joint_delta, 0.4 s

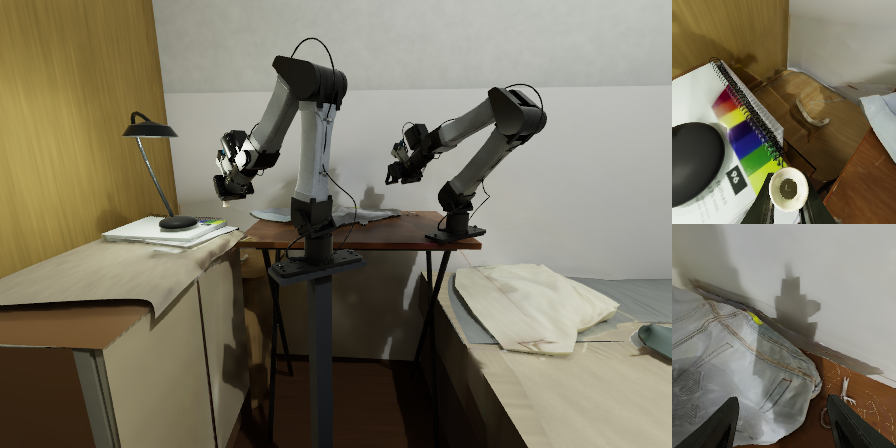R joints -2 49 25 -11 3 3, 295 -245 134, 82 -7 -57, -9 -100 -1, 69. L joints 20 83 35 17 8 4, 386 344 113, 85 15 -51, 18 -98 1, 19. Camera -584 529 262, 84 -49 -24, -51 -86 0

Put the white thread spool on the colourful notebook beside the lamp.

R435508457534581548501 L505564535528412455493
